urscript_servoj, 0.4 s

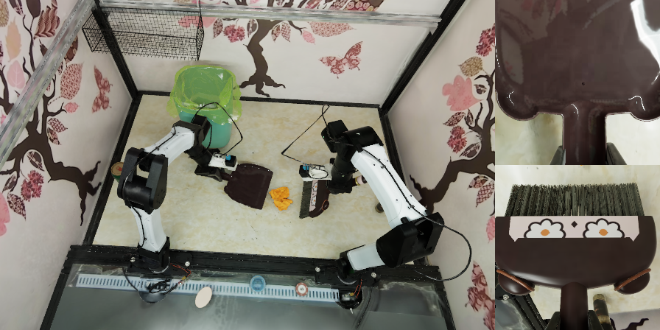R joints 21 84 83 -92 4 -60, 215 -238 202, -3 -8 -100, 99 -16 -1, 21. L joints -15 107 76 -59 33 90, 302 132 84, -14 -51 -85, -97 25 1, 29. Camera -177 28 983, 51 1 -86, 5 -100 2
servoj([0.3584, 1.4593, 1.4512, -1.6129, 0.0753, -1.0476]) # right
rq_move(196) # right
servoj([-0.2555, 1.8594, 1.3244, -1.0311, 0.5722, 1.5671]) # left
rq_move(175) # left

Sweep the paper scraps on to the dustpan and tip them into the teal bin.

rq_move(255) # right
servoj([-0.2750, 1.9500, 1.2174, -0.8343, 0.5092, 1.5608]) # left
rq_move(255) # left
